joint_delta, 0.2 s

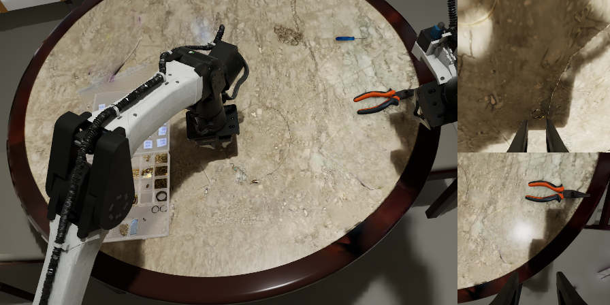R joints 0 102 88 -53 -8 -18, 420 -287 168, 39 14 -91, 34 -94 0, 40. L joints -27 143 123 -67 0 -35, 444 89 25, 6 -3 -100, 14 -99 4, 19. Camera 10 -17 727, 50 10 -86, 5 -99 -9

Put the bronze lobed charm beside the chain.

R500500500500500500501 L501485497486500501499
